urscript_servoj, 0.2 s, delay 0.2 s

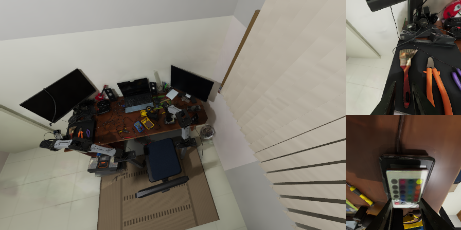R joints 21 100 65 -51 -4 118, 291 -183 46, 3 9 -100, -99 11 -2, 52. L joints 74 136 118 -38 45 52, 271 825 128, 79 19 -58, 17 -98 -8, 32. Camera -348 -103 1239, 50 -10 -86, -21 -98 -1
servoj([0.3673, 1.7532, 1.1337, -0.8911, -0.0713, 2.0577]) # right
rq_move(112) # right
servoj([1.2917, 2.3703, 2.0663, -0.6643, 0.7881, 0.9026]) # left
rq_move(167) # left

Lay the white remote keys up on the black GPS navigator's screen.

servoj([0.3727, 1.7965, 1.1428, -0.8893, -0.0709, 2.0546]) # right
rq_move(225) # right
rq_move(164) # left
